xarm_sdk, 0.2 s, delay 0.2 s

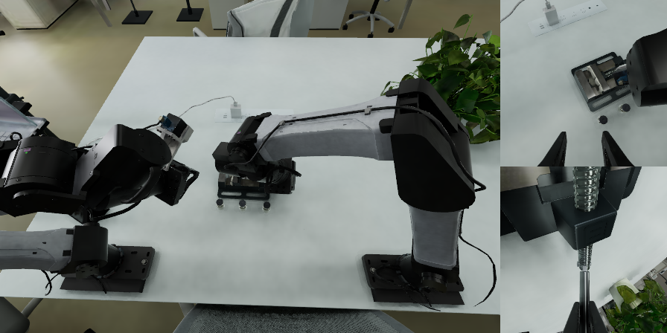R 220 -85 75, 39 -48 -79, 89 -3 46, 10. L 159 154 176, 62 -33 -72, -47 -88 0, 36. Camera -83 5 563, 56 3 -83, 3 -100 -1
right.set_servo_cartesian([220.2, -85.5, 74.9, 149.6, 24.2, 74.6])
right.set_gripper_position(91)
left.set_servo_cartesian([159.1, 153.9, 176.3, 180.0, -44.4, -28.0])
left.set_gripper_position(324)

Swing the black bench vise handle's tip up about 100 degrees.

right.set_servo_cartesian([222.2, -83.9, 75.1, 149.2, 23.7, 75.1])
right.set_gripper_position(73)
left.set_servo_cartesian([159.2, 153.8, 176.5, 180.0, -44.4, -27.9])
left.set_gripper_position(330)
